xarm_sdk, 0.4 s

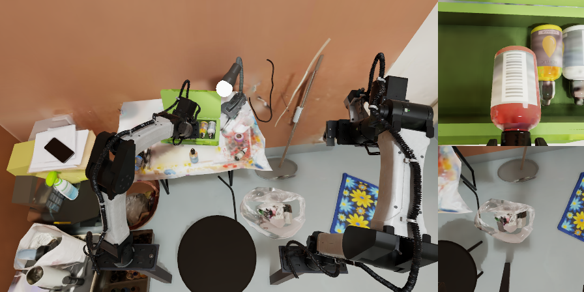R 274 -361 312, 47 -1 -88, -4 -100 -1, 94. L 467 123 92, 53 -8 -84, -4 -100 7, 26. Camera -136 -17 855, 57 2 -82, 2 -100 -2
right.set_servo_cartesian([274.4, -361.3, 312.2, -179.5, -28.3, -2.3])
right.set_gripper_position(850)
left.set_servo_cartesian([466.9, 123.5, 91.7, 175.6, -32.4, 0.2])
left.set_gripper_position(231)

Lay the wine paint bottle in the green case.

right.set_servo_cartesian([274.3, -361.2, 312.4, -179.5, -28.3, -2.3])
left.set_servo_cartesian([490.6, 124.1, 77.4, 179.1, -37.9, -2.7])
left.set_gripper_position(137)
